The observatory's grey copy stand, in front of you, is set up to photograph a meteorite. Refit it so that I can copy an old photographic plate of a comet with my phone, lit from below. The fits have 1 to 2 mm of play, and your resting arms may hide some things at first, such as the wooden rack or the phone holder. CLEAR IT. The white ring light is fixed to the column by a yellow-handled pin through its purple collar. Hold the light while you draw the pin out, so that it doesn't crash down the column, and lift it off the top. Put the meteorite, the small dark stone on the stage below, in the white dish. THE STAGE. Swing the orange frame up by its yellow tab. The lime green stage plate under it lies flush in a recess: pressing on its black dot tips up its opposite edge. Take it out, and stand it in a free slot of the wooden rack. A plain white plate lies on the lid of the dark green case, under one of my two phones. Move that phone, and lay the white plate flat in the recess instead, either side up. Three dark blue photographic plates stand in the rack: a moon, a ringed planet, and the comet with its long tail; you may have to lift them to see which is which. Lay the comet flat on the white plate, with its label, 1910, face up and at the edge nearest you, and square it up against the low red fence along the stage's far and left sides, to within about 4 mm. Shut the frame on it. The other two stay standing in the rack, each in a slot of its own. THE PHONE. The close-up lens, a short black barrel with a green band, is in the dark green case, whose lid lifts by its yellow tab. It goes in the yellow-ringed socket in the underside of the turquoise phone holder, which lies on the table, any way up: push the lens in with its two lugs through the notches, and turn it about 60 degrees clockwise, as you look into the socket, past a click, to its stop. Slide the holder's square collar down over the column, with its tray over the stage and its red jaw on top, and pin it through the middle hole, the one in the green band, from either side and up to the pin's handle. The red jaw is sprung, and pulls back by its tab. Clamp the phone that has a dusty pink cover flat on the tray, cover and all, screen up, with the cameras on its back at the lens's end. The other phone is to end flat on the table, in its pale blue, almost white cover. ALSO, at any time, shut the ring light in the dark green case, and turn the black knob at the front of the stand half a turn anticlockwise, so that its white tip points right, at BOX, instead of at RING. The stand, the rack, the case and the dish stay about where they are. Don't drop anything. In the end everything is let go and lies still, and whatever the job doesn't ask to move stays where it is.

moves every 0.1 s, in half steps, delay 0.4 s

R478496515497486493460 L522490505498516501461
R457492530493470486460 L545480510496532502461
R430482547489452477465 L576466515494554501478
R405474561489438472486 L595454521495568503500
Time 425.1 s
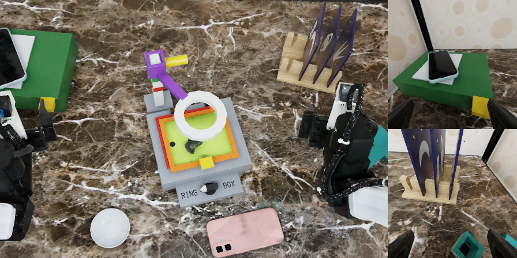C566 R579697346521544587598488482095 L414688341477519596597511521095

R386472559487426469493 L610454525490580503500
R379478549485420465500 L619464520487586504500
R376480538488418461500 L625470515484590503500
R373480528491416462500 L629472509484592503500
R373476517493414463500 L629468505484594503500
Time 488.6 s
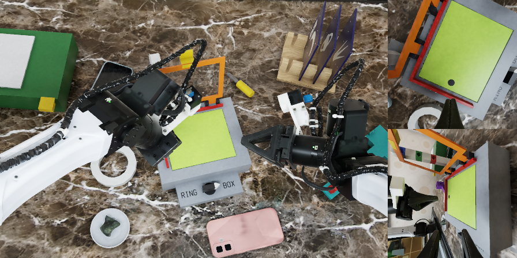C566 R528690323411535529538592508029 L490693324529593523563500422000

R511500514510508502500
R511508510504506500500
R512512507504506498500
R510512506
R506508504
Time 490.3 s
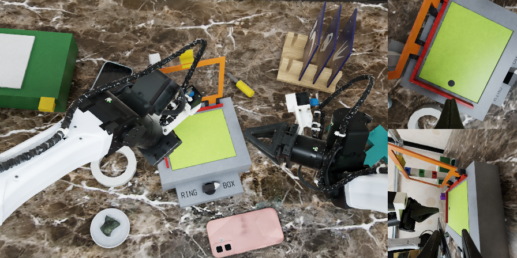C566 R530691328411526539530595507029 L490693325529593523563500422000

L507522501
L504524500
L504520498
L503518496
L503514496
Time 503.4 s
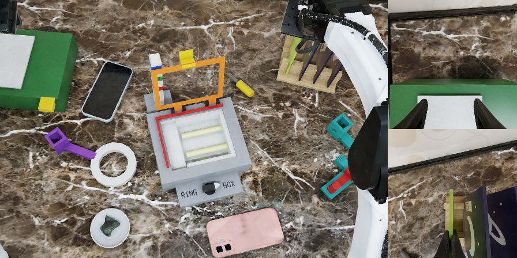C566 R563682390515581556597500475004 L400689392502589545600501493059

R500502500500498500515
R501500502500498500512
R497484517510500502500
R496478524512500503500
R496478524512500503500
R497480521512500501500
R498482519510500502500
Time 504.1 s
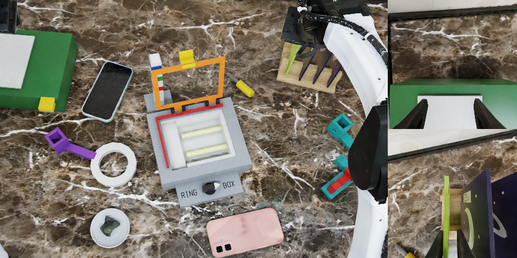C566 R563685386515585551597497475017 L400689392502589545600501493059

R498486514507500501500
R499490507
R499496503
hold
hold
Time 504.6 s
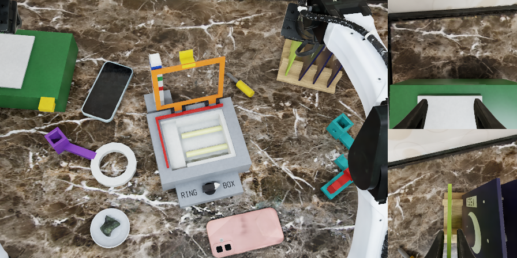C566 R563683389515583554597499475017 L400689392502589545600501493059

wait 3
R501488497 L501502502
R501474497
R501458497
R501452493
R515448484493500499500 L502506499
R529448473490500498500 L502506499
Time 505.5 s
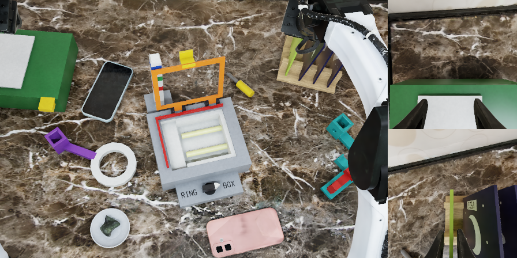C566 R562681390514581556597500475018 L400688392502589545600501493059

R560462458489500496500 L500506500
R583476447488498497500 L499504498
R593492440490498498500 L500504500
R588498442 L500506500
R565516455499494498500 L500504500
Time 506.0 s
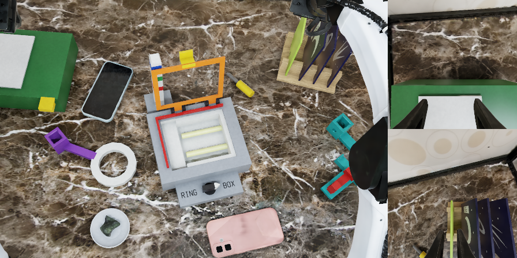C566 R564666391514579560597502474018 L400688392502589546600501493059

R545528474504492498500 L500506500
R526536485504492498500 L500506500
R517532494504492500500 L500506500
R507514501506494499500 L500506500
R501500502506494499500 L500506500
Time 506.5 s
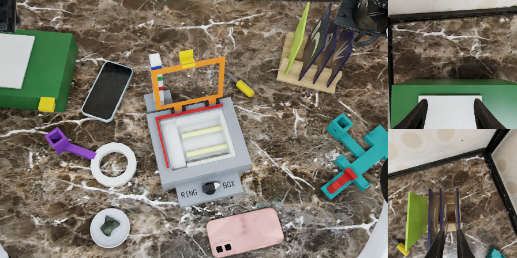C566 R584665380517582555596500471018 L400688392502589546600501493059

R501492502506496499500 L500506500
R499492498 L500506500
R498496496 L500506500
R499500494 L500506500
R499500494 L500504500
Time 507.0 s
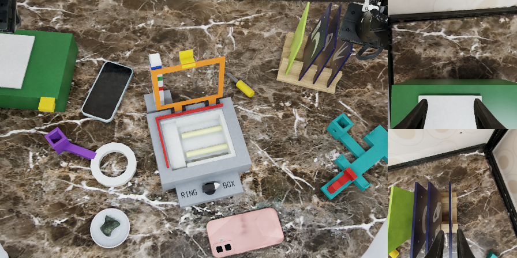C566 R587671379516581556596500473018 L400688392502589546600501493059

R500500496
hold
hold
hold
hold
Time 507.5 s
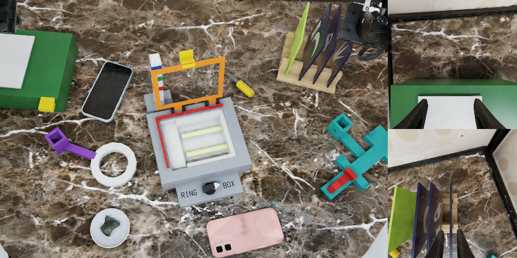C566 R586670379515581557597500474018 L400688392502589545600501493059

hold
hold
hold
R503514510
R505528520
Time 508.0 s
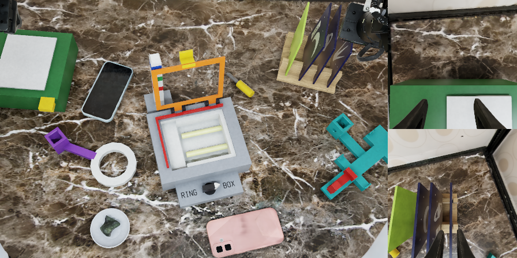C566 R586670379515580557597500475018 L400688392502589545600501493059

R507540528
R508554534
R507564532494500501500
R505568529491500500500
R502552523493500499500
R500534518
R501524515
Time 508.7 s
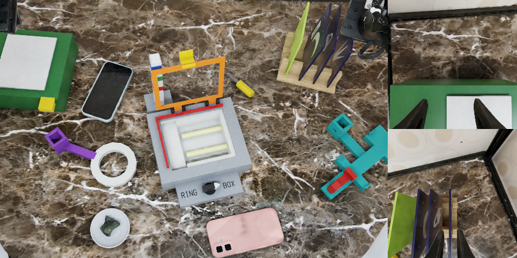C566 R587671381515579560597501474018 L400688392502589545600501493059

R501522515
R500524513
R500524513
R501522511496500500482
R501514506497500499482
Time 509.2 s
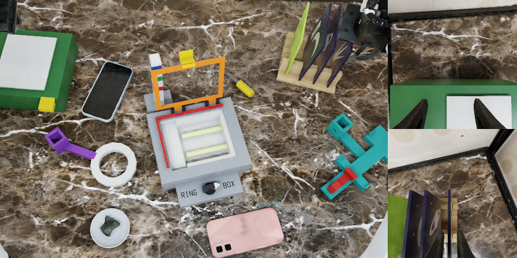C566 R588675383515580558597500474018 L400688392502589545600501493059

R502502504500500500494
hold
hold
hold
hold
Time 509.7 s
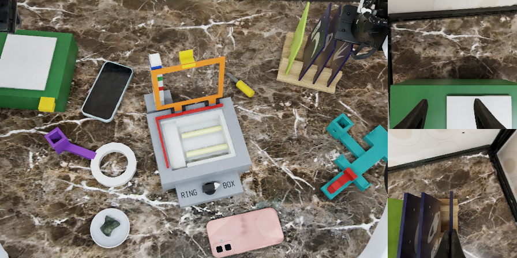C566 R588678385515581557597500474004 L400688392502589545600501493059

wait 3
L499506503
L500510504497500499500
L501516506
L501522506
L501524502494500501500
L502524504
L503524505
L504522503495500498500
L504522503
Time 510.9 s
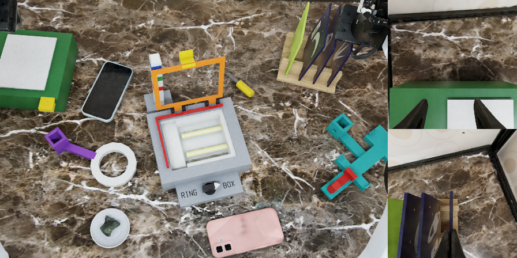C566 R588678385515581557597500474004 L399689393502589545600501493059

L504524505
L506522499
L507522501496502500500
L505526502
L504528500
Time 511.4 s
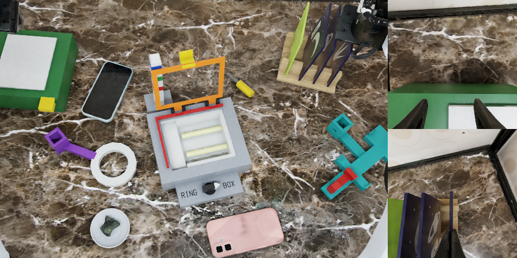C566 R588678385515581557597500474004 L399692395502590544600501494059

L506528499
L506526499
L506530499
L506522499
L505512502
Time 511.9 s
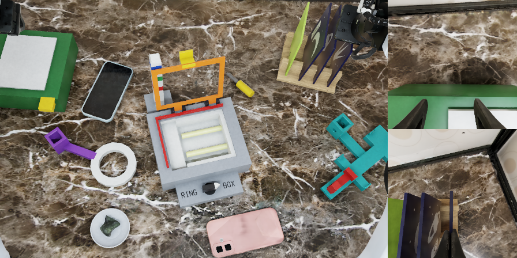C566 R588678385515581557597500474004 L399695395502591542600501494059

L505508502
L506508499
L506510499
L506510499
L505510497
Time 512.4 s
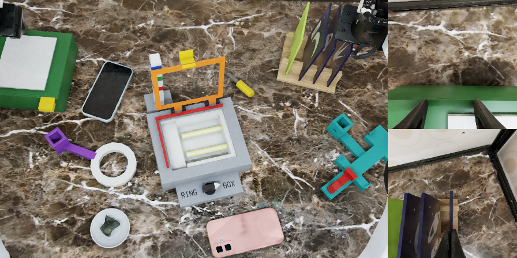C566 R588678385515581557597500474004 L399697395502591542600501494059

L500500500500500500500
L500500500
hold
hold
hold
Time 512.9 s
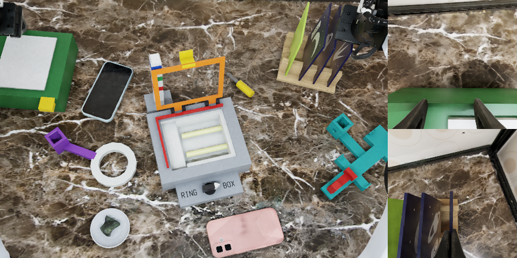C566 R588678385515581557597500474004 L399697396502590544600501494059

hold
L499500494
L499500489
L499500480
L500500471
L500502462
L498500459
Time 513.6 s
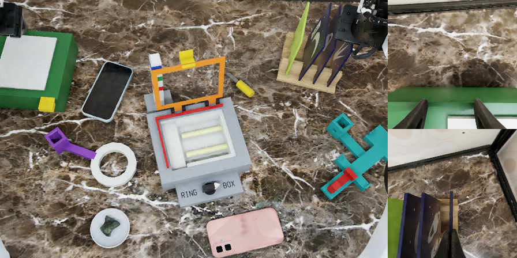C566 R588678385515581557597500474004 L399697395502590543600501494059

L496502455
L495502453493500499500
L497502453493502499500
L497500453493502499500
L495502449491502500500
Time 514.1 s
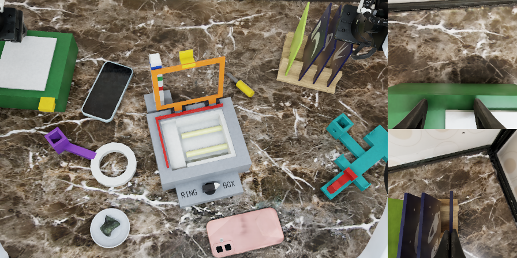C566 R588678385515581557597500474004 L399697392502589545600501494059

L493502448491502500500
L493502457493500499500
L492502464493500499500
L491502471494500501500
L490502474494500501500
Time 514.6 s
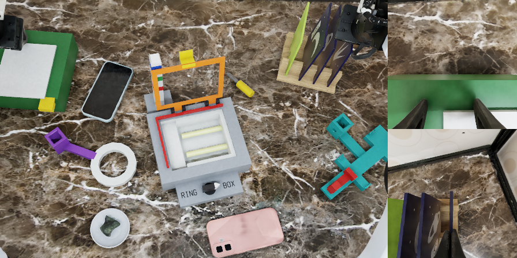C566 R588678385515581557597500474004 L401697387502589545600501493059

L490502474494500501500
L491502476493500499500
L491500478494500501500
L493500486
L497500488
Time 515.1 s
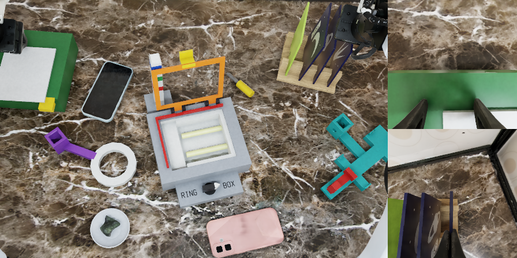C566 R588678385515581557597500474004 L401697385502590544600501493059

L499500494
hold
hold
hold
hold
